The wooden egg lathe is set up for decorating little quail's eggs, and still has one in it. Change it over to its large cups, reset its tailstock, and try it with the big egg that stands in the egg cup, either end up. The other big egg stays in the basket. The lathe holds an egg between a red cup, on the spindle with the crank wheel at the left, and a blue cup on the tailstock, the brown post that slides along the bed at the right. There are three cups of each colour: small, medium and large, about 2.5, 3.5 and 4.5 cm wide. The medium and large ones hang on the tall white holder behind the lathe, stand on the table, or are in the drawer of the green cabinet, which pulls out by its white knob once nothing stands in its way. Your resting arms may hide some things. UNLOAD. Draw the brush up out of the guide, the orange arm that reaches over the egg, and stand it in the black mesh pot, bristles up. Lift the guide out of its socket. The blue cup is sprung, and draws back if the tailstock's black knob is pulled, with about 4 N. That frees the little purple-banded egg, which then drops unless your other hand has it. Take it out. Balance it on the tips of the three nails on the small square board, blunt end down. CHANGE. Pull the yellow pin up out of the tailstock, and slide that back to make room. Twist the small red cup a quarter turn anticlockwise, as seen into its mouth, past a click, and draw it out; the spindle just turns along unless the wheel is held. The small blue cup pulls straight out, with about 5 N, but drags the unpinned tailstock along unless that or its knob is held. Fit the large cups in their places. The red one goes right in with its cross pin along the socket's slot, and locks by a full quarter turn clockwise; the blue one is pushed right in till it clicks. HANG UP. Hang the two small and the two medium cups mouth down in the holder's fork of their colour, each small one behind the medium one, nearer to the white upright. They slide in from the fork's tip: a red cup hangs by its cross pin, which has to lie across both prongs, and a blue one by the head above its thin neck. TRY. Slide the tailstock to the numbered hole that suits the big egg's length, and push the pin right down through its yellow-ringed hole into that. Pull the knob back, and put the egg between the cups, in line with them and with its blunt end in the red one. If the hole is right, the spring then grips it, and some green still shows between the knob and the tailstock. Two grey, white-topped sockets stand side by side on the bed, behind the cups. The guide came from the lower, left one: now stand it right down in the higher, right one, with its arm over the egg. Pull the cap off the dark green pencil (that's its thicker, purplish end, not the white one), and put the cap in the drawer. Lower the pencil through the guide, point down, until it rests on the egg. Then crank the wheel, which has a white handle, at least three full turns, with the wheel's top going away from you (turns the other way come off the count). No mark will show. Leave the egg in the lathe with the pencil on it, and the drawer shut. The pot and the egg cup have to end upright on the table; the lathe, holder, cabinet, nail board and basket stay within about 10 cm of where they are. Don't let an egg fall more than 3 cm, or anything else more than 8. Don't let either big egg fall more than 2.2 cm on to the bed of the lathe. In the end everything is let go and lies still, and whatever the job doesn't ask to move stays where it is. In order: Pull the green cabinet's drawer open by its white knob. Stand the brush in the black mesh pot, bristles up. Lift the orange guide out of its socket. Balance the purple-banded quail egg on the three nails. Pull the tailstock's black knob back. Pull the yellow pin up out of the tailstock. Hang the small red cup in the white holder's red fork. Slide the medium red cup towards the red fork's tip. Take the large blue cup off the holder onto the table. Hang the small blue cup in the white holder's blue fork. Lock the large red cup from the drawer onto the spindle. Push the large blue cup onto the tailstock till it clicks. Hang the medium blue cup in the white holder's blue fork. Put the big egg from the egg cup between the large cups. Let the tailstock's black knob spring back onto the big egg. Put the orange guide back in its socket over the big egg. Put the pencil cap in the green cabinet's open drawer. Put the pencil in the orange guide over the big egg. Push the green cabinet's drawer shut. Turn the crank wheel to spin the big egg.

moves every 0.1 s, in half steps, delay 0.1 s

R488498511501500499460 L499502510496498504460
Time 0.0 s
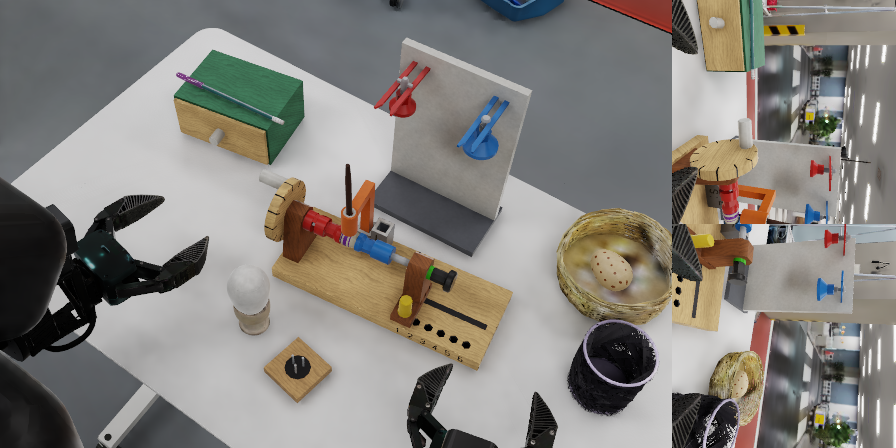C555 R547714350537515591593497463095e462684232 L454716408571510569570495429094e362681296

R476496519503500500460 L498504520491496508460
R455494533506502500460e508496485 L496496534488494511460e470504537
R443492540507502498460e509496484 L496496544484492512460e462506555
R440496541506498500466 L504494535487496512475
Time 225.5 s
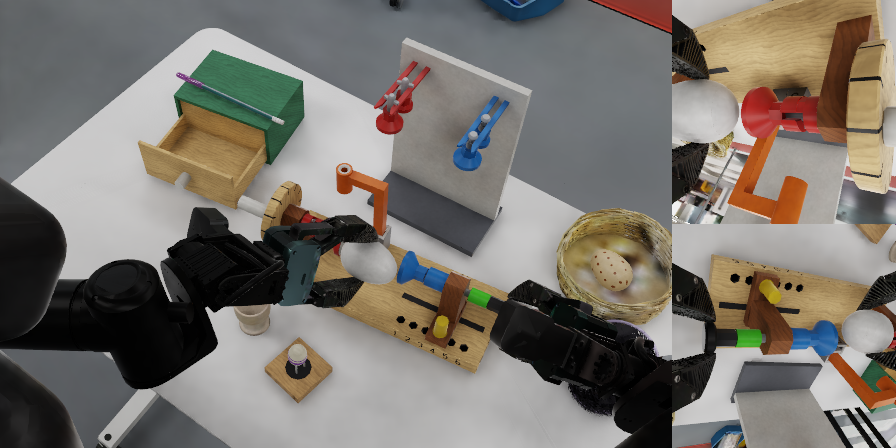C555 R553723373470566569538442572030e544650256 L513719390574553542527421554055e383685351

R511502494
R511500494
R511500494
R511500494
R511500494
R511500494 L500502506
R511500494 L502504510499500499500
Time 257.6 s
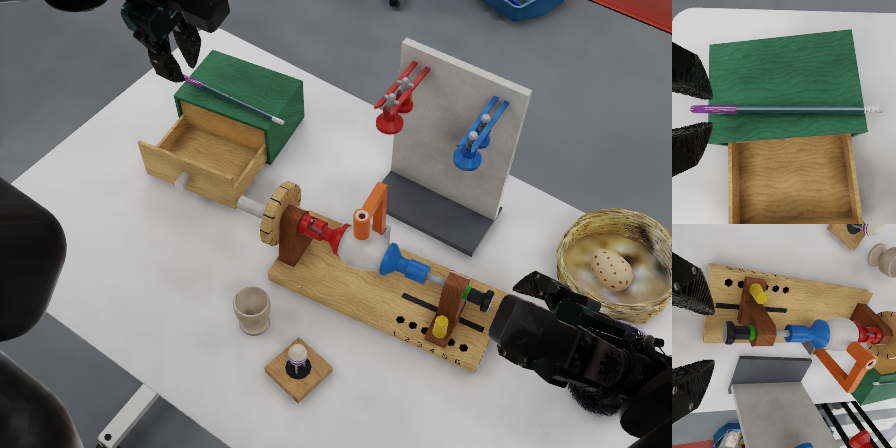C555 R551712368471567569539443572043e546643246 L441718475511598518450521416022e384625399

L504500498
hold
hold
hold
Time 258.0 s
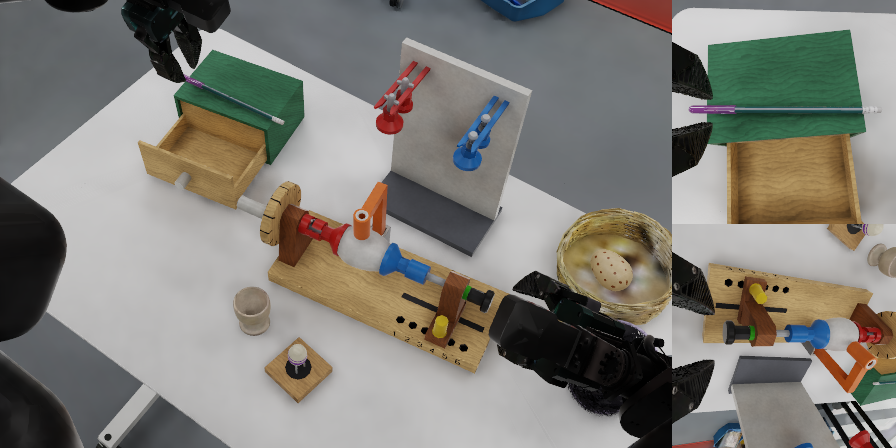C555 R551712368471567569539443572043e546643246 L441718475511598518450521416022e384625399

hold
L500504503499500501495
L499508504499500501495
L496514504
L493516505499500501500
L496512504
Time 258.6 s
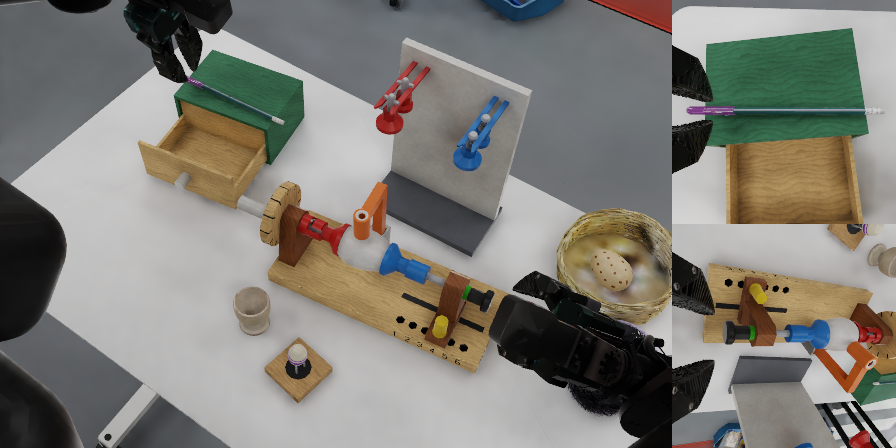C555 R551712368471567569539443572043e546643246 L441720476511598517449520416018e387626399

L496512504
L497514503
L499512501
L499508501
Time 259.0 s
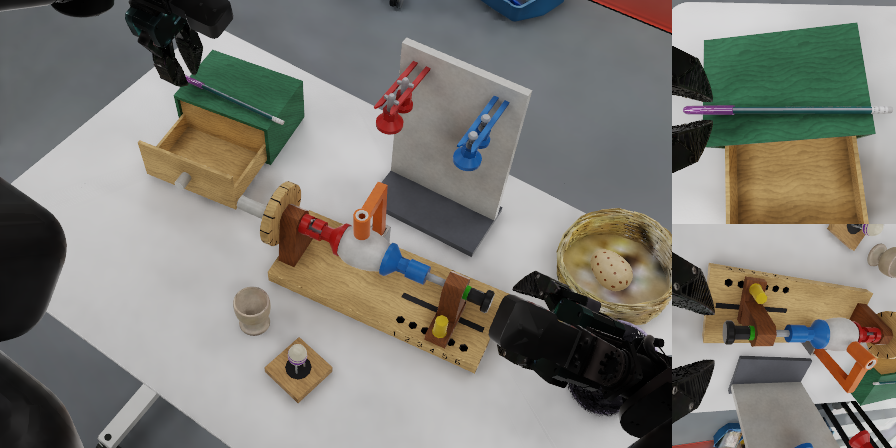C555 R551712368471567569539443572043e546643246 L441722476510598517449520416018e388628398

L500506503
L501506501
L501506501
L500508500
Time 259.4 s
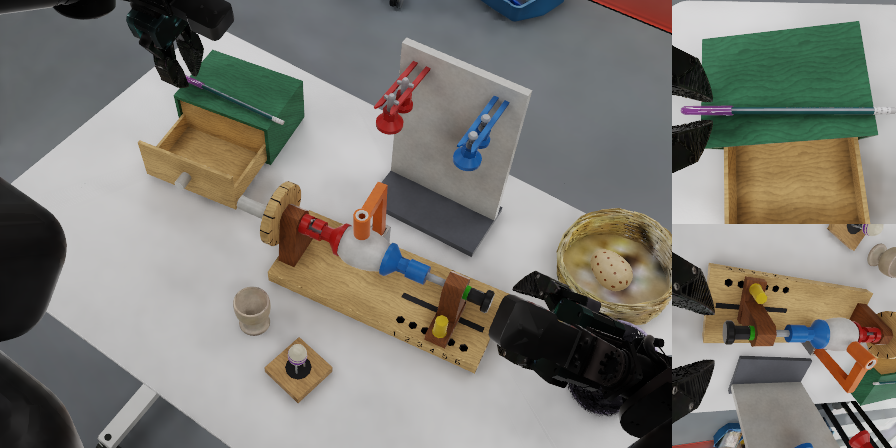C555 R551712368471567569539443572043e546643246 L441723477510598517449520416018e389628398

L500510500
L500500500
L500500500
hold
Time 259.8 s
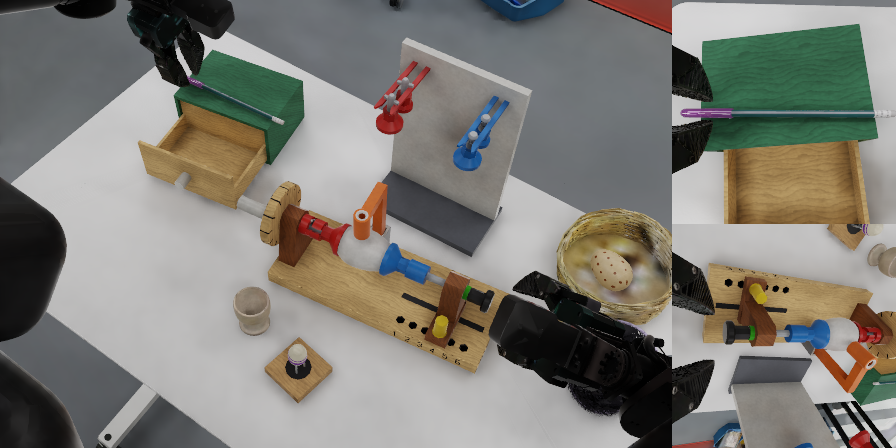C555 R551712368471567569539443572043e546643246 L441723477510598517449520416018e390629398

hold
L497500500500500500482
L497500500500500500482
L497500500500500500488
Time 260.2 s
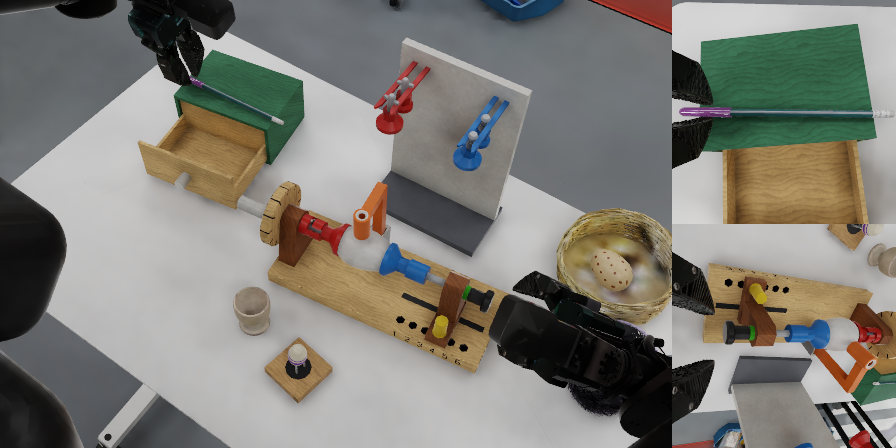C555 R551712368471567569539443572043e546643246 L442723477511598517449520416009e390628398

L497500500500500500491
L497500500500500500491
L497500500500500500491
L499498501
hold
L500482500
L500468500
L503454503
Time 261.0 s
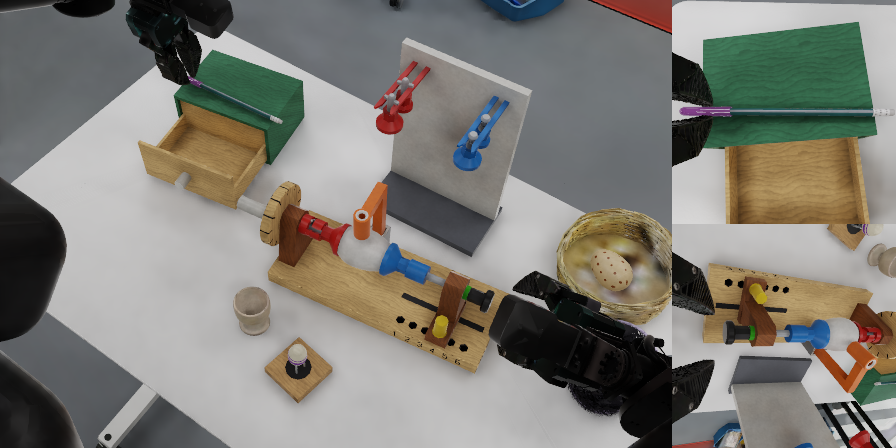C555 R551712368471567569539443572043e546643246 L441720477510598517449519416009e388627398

L506452502
L504468504
L504486504
hold
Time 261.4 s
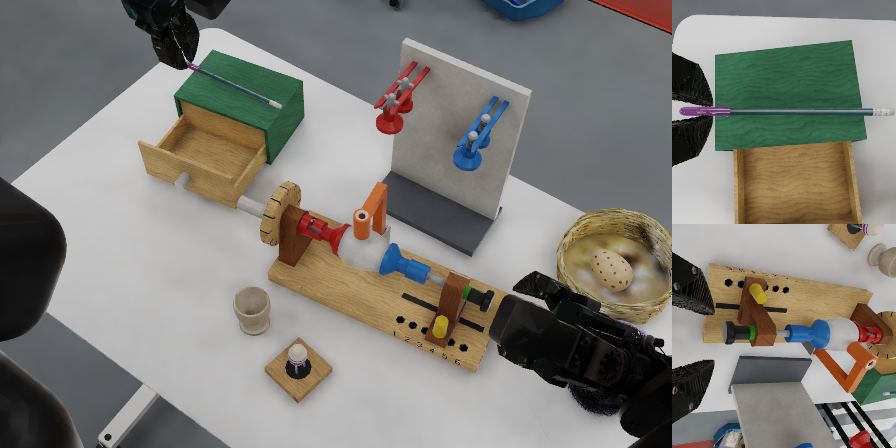C555 R551712368471567569539443572043e546643246 L441714477511598517449520416009e387624399

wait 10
L500514500
L500526500
L498526496
L498524496
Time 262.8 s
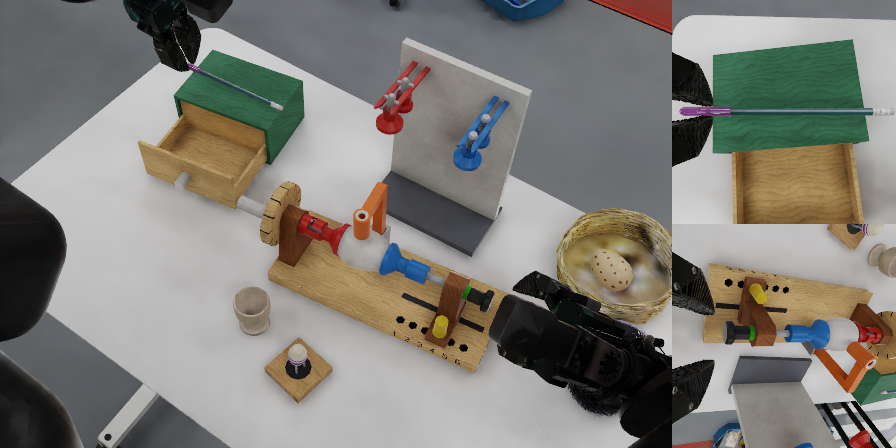C555 R551712368471567569539443572043e546643246 L441717477511598517449520416009e388626399

L500522497
L500522497
L500518497
L500516497
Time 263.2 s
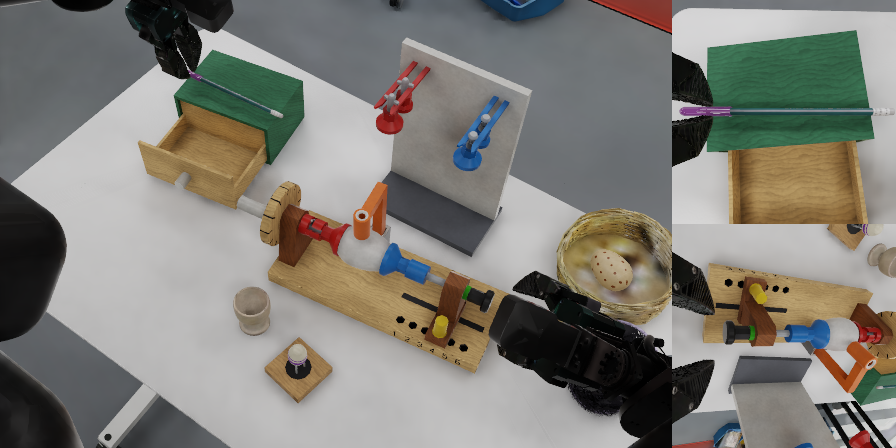C555 R551712368471567569539443572043e546643246 L441721477510598517449520416009e389627398

L500516497
L501512499
L501506499
L501504499500498500514
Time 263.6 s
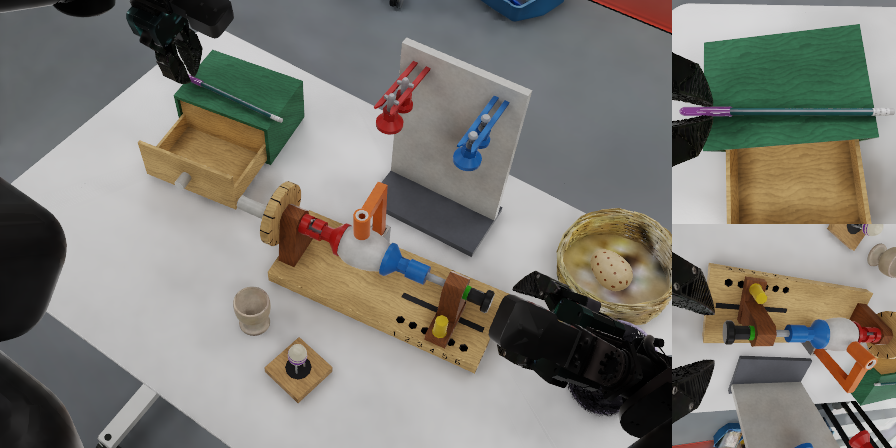C555 R551712368471567569539443572043e546643246 L441722477510598517449520416009e390628398

L501506499500498500509
L503508497499500499507
L503510497
L500506500
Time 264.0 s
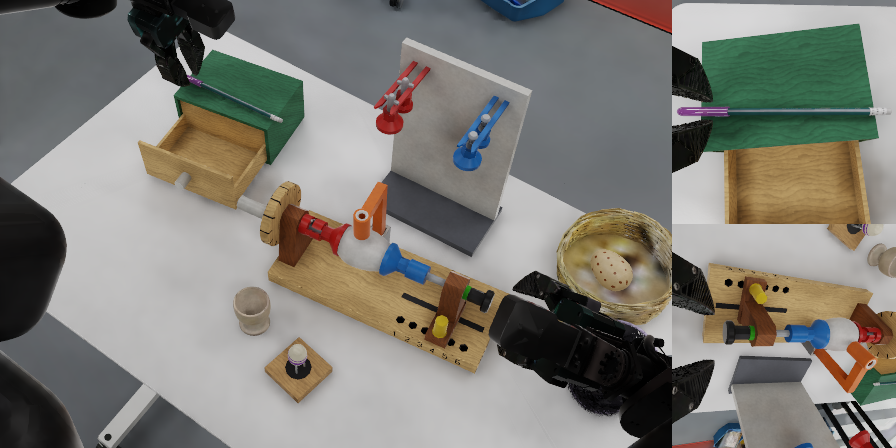C555 R551712368471567569539443572043e546643246 L441723478510598517449520416017e390629398

L501506499
L501506496
L501506496
L501506496
